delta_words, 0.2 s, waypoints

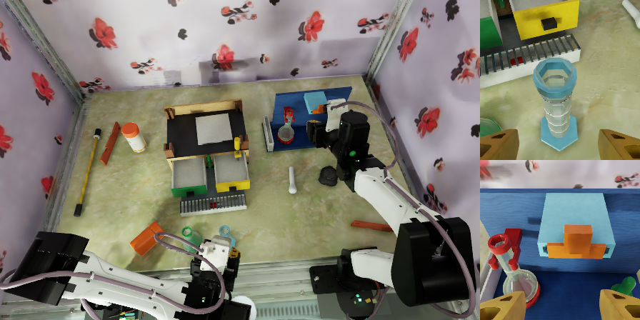R 224 658 526, -15 40 90, 99 0 16, 44. L -59 729 185, 19 50 84, 98 1 -22, 49. Camera 841, -2 85 52, 100 2 0

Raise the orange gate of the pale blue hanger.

R right 7 up 25 away 4 tipaway 4 cw 3 close 1 L right 0 tipaway 0 open 1
